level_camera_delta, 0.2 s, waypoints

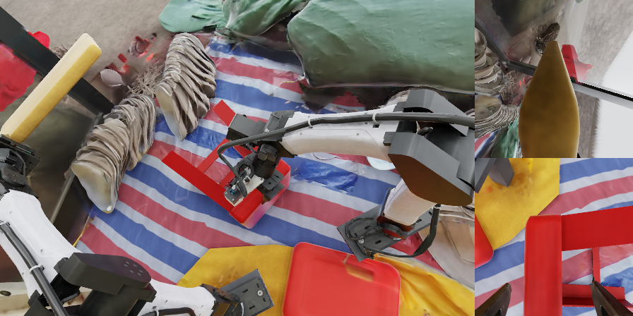R -118 647 195, -44 85 -30, -71 -13 69, 78. L -628 387 274, -58 33 74, -34 -93 15, 17. Camera 883, -22 89 40, 97 24 0

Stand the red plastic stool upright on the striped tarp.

R504499489497499506501 L500500500500500500483
